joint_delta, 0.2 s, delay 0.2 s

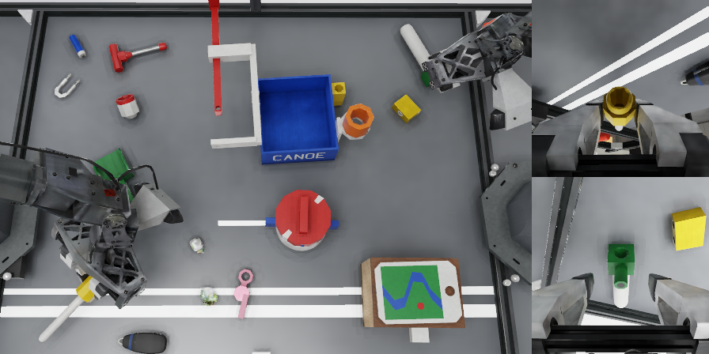R joints -59 -10 51 -10 33 -164, 258 -324 69, 29 12 -95, -39 92 0, 54. L joints -4 5 42 -28 68 -34, -104 257 59, -40 38 -83, -69 -72 1, 28. Camera -158 -16 821, 29 1 -96, 0 -100 -1

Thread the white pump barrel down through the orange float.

R500500500500500500501 L534531301583546488472
